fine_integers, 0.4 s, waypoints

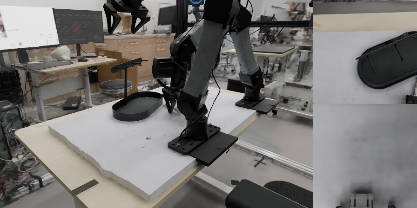R 182 103 14, 14 -4 -99, 28 96 0, 43. L 274 271 318, 52 0 -86, -2 -100 -1, 92. Camera -306 743 327, 64 -69 -34, -74 -68 0
18153,10338,1371,4246,29688,-271,4316,27449,27145,31762,-30195,363,-8431,9220

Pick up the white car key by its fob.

17869,9882,1351,4400,29757,-487,676,27454,27143,31773,-30193,366,-8439,9220
